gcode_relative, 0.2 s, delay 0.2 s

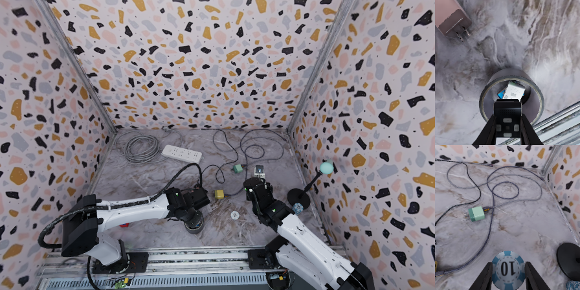R 259 -258 172, 82 -20 -54, -13 -98 16, 38. L 150 28 82, 18 -12 -98, -57 -82 0, 27. Camera -135 -52 887, 65 -4 -76, -3 -100 3

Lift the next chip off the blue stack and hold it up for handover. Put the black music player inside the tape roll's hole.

T1 G91 G1 X1.0 Y5.2 Z-0.5 A0.1 B0.5 C2.1 S33.7
T2 G91 G1 X-0.2 Y0.2 Z-0.3 A0.0 B0.0 C0.0 S22.5
